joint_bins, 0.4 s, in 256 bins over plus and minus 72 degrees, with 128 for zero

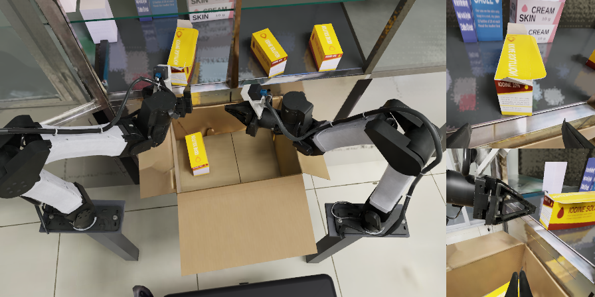R joints 50 101 41 53 -20 -2, 263 0 182, 34 94 -10, 94 -34 -1, 0. L joints -53 83 39 21 -42 -20, 325 157 193, 95 -14 -27, -13 -99 8, 83. Camera -257 23 976, 45 -1 -89, 1 -100 1

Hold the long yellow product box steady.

128 128 128 128 128 128 0 133 137 129 137 133 127 234
